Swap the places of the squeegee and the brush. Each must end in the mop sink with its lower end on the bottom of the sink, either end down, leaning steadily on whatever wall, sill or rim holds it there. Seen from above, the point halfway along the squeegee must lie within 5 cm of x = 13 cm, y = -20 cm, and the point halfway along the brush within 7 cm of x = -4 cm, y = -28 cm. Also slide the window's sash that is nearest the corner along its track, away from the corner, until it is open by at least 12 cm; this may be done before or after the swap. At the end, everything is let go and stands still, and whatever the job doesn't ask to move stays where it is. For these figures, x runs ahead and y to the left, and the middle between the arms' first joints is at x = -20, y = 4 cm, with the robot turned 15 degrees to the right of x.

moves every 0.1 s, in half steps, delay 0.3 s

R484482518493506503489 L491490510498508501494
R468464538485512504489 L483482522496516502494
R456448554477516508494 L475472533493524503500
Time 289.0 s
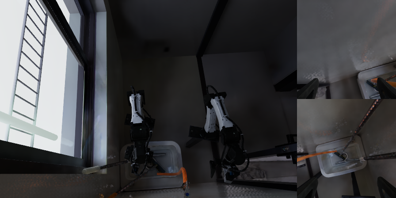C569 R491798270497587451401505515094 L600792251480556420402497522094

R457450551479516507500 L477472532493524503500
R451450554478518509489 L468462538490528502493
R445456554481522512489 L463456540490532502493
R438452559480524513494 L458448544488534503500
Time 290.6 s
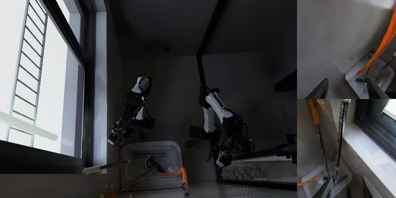C569 R460774293459562433415501553047 L586778267443545431422497563062

R452434529475526524491 L432462549492534508493
R450434530476528525491 L425462547492534508493
R452438529478528525495 L427464544492530508500
R451438534478532525492 L434464528490520507500
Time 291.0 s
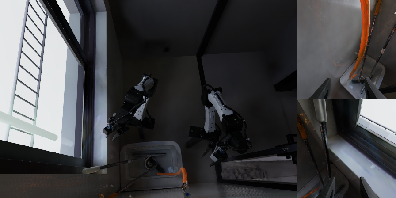C569 R452768297445553435423501564037 L577774272431542441434498575053

R450442536480534524492 L433466516490514507500
R451446538482534523500 L433472507492512506500
R451448543482536523494 L435480495494506507500
R452448546482536525495 L431486482496502506500
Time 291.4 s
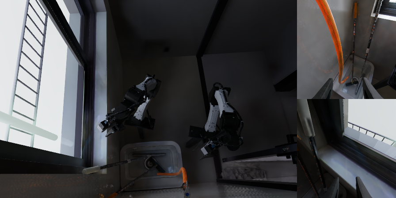C569 R445762301433543439433500574025 L564771281419539456451498587048

R458450544484534524500 L434490478496500506500
R460448550486536523500 L427494472496498506500
R460448554487538525500 L425496471496498506500
R464450554488538523500 L429492476494498507500
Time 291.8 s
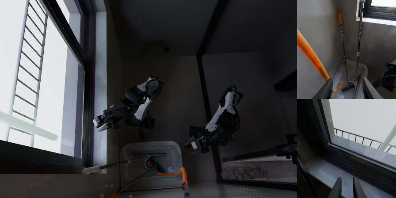C569 R437758307421535449446499584018 L552769285413537466463499593048

R466454558489538524493 L425494473494498507500
R468452562491540524493 L421498473494498507500
R470456563490538522500 L425496478495498509500
R474454566491538524500 L423500477495498509500
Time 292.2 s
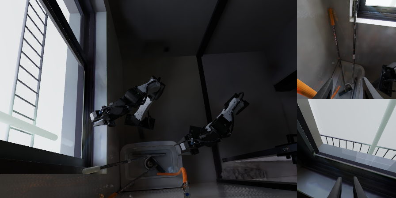C569 R431753313412528462460498592017 L539772284412539472469497595048

R475458569492540523500 L420502475495500509500
R480462565494538522500 L425502478495500509500
R482460571494538522500 L423510477495500509500
R483460577494540522500 L421510479495500509500
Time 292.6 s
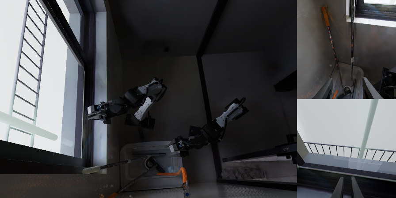C569 R426750321405521478477498597012 L527775282412540475472497596048

R486462574496538521500 L424508480495500509500
R488464575496538521494 L421514477497498508500
R490466578498538520494 L421516477498498510500
R494468577497536519500 L426512479496498511500
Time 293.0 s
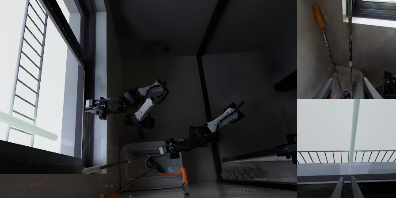C569 R422748331401515496495497600012 L516780281411541478475497597048

R495468580500536520496 L425514478496498511500
R498470586500536520500 L423516477498498510500
R498472581499534518500 L425514478498498510500
R499472579501530517500 L425516478497498508500
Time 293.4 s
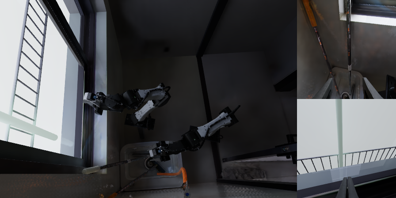C569 R418746343402511514514496599001 L504786278411542480476496597048

R497474575501526517500 L425506478496500511500
R494480579502526514500 L423496478495500513500
R494482577502524514500 L423490477494498516500
R493482575502522514500 L421488479494498516500
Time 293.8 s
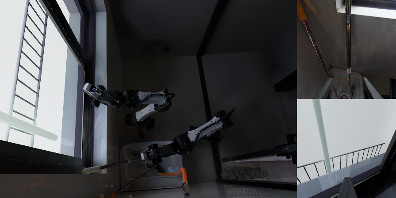C569 R418745359407506536536496593000 L494796276413545482477494597048

R492482573504520514500 L423488478496498515500
R489484550505512511500 L438482481496498515500
R486486543504508509500 L446480482495498513500
R487486536504506509500 L452478484495498513500
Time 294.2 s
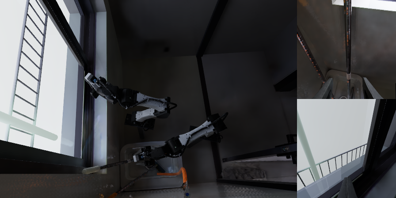C569 R419745374415503553553498585000 L485803274413546483478493597048

R492484538505508511500 L450476484495498513500
R494486531504506509500 L453480487495498513500
R493486525504504509500 L460482487494498511500
R495482519504504509500 L465480489496498511500
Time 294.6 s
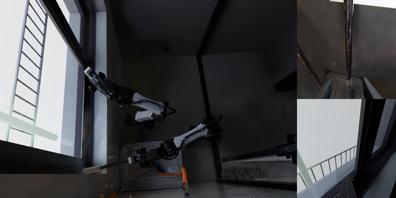C569 R418745383420502560560498580000 L479806272413546484478493597048

R494484518504504509500 L465476489494498511500
R494486518505504507500 L465474489495498513500
R499486518505504507500 L465476489494498511500
R499484518506504508500 L467478488496498511500
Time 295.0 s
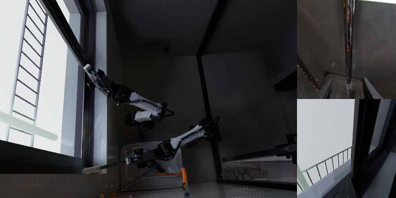C569 R417746388423503564564498577000 L476808272413546484478493597048

R498484512504502509500 L470476491496496511500
R497486508503500507500 L475474491496498511500
R497484503503498507500 L477472492496498511500
R498484501503498507500 L477470492496498511500
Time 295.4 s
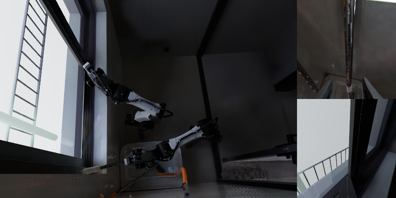C569 R417747391425502566566497575000 L474809271413546484478493597048

R500484500503498507500 L479472492496498511500
R500484500503498507500 L479474492496498511500
R500486500503498507500 L482480494495498509500
R500490500 L490486498496498506500
